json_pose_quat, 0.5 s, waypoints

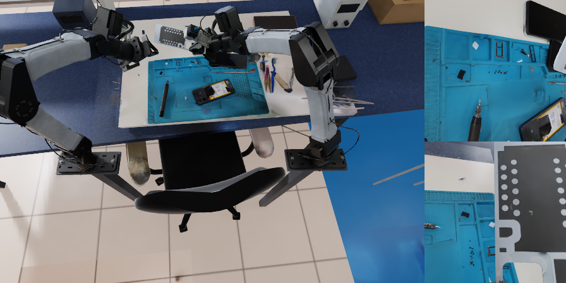R 403 37 128, 26 83 -49, 95 -11 31, 4. L 349 200 145, 46 -46 -76, 7 -84 54, 92. Camera -281 -17 815, 40 -2 -91, -2 -100 1
{"right": {"position": [0.403, 0.037, 0.128], "rotation": [0.220, -0.594, -0.628, -0.452], "gripper": 0.004}, "left": {"position": [0.349, 0.200, 0.145], "rotation": [0.268, 0.933, 0.101, 0.219], "gripper": 0.092}}

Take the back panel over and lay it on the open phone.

{"right": {"position": [0.367, 0.035, 0.172], "rotation": [0.470, -0.660, -0.406, -0.422], "gripper": 0.000}, "left": {"position": [0.354, 0.178, 0.180], "rotation": [0.405, 0.867, 0.094, 0.275]}}
